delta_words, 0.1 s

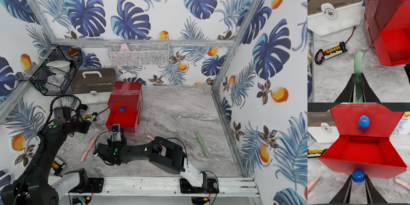R -199 758 379, -4 36 93, 100 0 4, 28. L -375 705 412, 17 77 62, 96 0 -26, 16. Camera 872, 0 78 63, 100 0 0

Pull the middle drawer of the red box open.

R right 4 down 1 near 26 tipnear 2 close 28 L right 0 close 16
